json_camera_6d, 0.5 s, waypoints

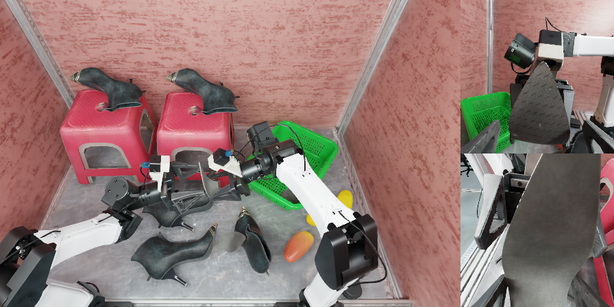R -47 88 724, -89 39 23, -17 -76 63, 65. L -83 70 697, 96 -27 -5, 16 67 -73, 88. Camera 891, 1 -63 -78
{"right": {"position": [-0.047, 0.088, 0.724], "rotation": [-0.416, -0.520, -0.746, -0.172, -0.761, 0.626], "gripper": 0.065}, "left": {"position": [-0.083, 0.070, 0.697], "rotation": [-0.230, -0.692, -0.685, 0.157, 0.668, -0.727], "gripper": 0.088}}

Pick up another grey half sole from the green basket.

{"right": {"position": [-0.047, 0.088, 0.724], "rotation": [-0.414, -0.520, -0.747, -0.173, -0.761, 0.626], "gripper": 0.060}, "left": {"position": [-0.080, 0.070, 0.699], "rotation": [-0.228, -0.692, -0.685, 0.153, 0.669, -0.727], "gripper": 0.087}}
